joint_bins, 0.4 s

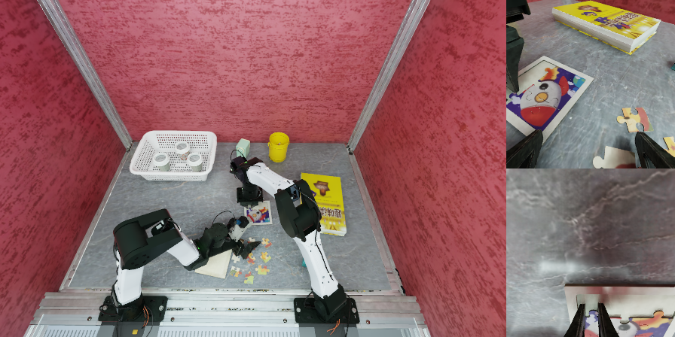R joints 33 133 109 -65 -1 30, 373 -55 16, -1 1 -100, 7 -100 -2, 11. L joints -55 115 32 59 3 -2, 249 -63 19, 49 -77 -41, -83 -55 5, 93. Camera -118 -66 866, 63 0 -78, 1 -100 1

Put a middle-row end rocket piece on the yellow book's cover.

128 125 134 120 129 127 0 128 129 127 131 128 128 254
